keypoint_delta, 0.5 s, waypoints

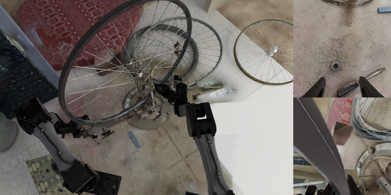R 63 990 508, -68 32 66, 46 89 4, 19. L -357 1113 302, 56 78 29, 47 -1 -88, 57. Camera 1194, 0 91 41, 100 0 0

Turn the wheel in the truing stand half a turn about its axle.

R510495505511496512510485517 L499499502501501496498499504
